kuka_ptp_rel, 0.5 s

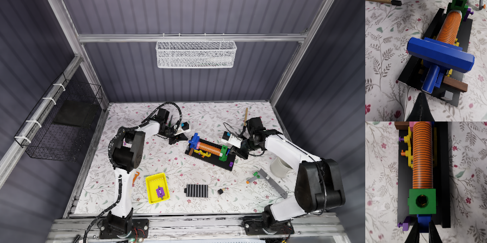R joints 7 87 57 -41 -23 -54, 313 -194 94, 24 43 -87, 90 -43 4, 15. L joints -18 126 88 -28 52 64, 414 34 60, -1 -82 -58, -100 4 -4, 0. Camera -123 62 872, 63 -1 -78, -2 -100 0

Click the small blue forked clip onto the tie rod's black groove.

R: PTP_REL {A1 0.16, A2 0.05, A3 -0.01, A4 0.15, A5 0.02, A6 0.16}
R: GRIP(0.0)
L: PTP_REL {A1 -0.66, A2 -0.07, A3 -0.29, A4 0.13, A5 0.40, A6 -0.01}
